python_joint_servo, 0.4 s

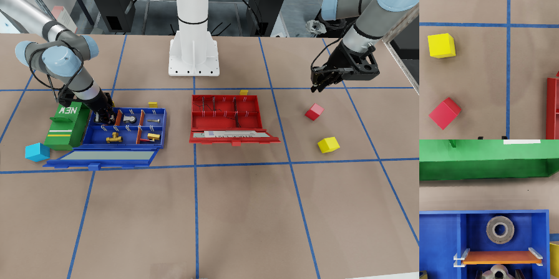R joints 35 -84 106 -74 113 156, 382 -361 32, -1 0 -100, -100 4 1, 40. L joints -52 -89 -127 -88 -123 -49, 386 448 218, 0 0 -100, -1 -100 0, 24. Camera 803 7 704, -41 7 -91, 5 100 5
right.servo_j([0.609, -1.463, 1.847, -1.285, 1.970, 2.723])
right.gripper.move(0.040)
left.servo_j([-0.901, -1.545, -2.220, -1.538, -2.150, -0.847])
left.gripper.move(0.024)

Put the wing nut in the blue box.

right.servo_j([0.602, -1.460, 1.829, -1.265, 1.966, 2.729])
right.gripper.move(0.006)
